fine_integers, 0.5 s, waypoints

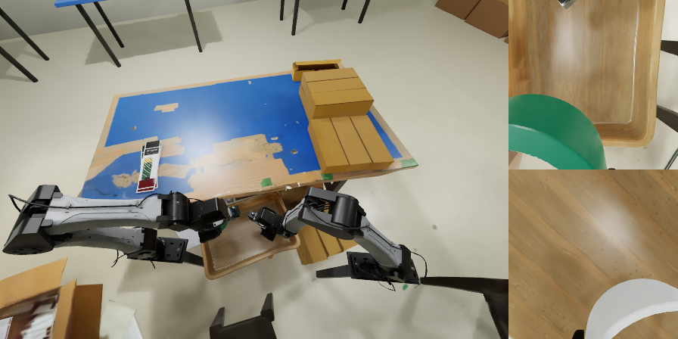R 146 5 -157, 16 36 -92, 91 -41 0, 8. L 79 173 71, 10 -20 -98, -91 -42 -1, 13. Camera -71 -3 735, 52 8 -85, 8 -100 -5
14648,489,-15746,-24188,-15643,-4871,845,7896,17267,7089,25363,-16293,2907,1304

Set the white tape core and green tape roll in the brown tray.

15138,1856,-19889,-23922,-15176,-5656,0,5356,15854,1101,24706,-16598,3331,0
